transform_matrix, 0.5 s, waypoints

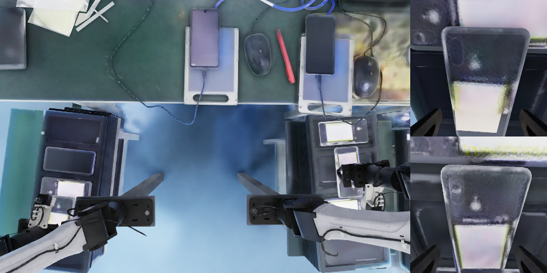R 92 -486 -105, 1 0 -100, -10 100 0, 91. L -74 464 -128, 0 0 -100, -9 -100 0, 92. Camera 177 1 705, 3 -2 -100, -1 -100 2
right matrix: -0.995 -0.098 0.012 0.092 -0.098 0.995 -0.001 -0.486 -0.012 -0.003 -1.000 -0.105; gripper: 0.091
left matrix: 0.996 -0.091 0.000 -0.074 -0.091 -0.996 0.005 0.464 0.000 -0.005 -1.000 -0.128; gripper: 0.092

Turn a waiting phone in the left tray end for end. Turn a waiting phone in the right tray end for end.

right matrix: -0.998 -0.069 -0.004 0.089 -0.069 0.998 0.008 -0.482 0.003 0.008 -1.000 -0.107; gripper: 0.092
left matrix: 0.993 -0.116 0.008 -0.072 -0.116 -0.993 -0.013 0.462 0.010 0.012 -1.000 -0.133
